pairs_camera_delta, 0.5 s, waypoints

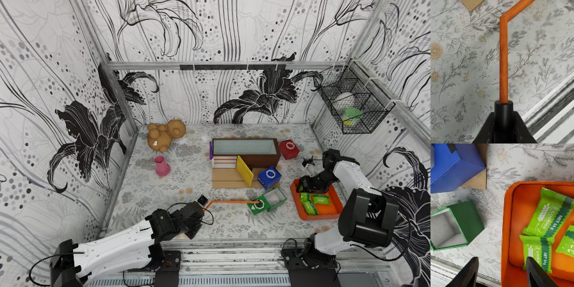R 396 211 876, -28 55 78, 96 12 26, 55. L -81 316 799, 28 27 92, 76 52 -38, 17. Camera 908, 0 -64 -77

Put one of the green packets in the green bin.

R: position x=+39 y=+0 z=+5 rotation rx=-5.3 ry=+23.8 rz=+23.4 grip=-1 | L: rotation rx=+0.0 ry=+0.0 rz=+0.1 grip=-17
